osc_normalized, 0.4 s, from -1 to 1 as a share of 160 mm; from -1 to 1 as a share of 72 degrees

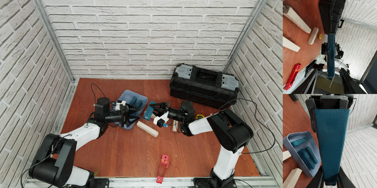R 347 -7 186, 35 94 0, 28 -11 95, 25. L 296 69 204, 25 -95 -19, 30 -11 95, 56. Camera -137 61 877, 64 -2 -77, -1 -100 1

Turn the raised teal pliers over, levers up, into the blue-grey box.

[-0.001, -0.002, 0.005, 0.002, -0.002, 0.001, 1.00, 0.079, -0.241, 0.025, -0.013, -0.020, 0.027, -0.22]
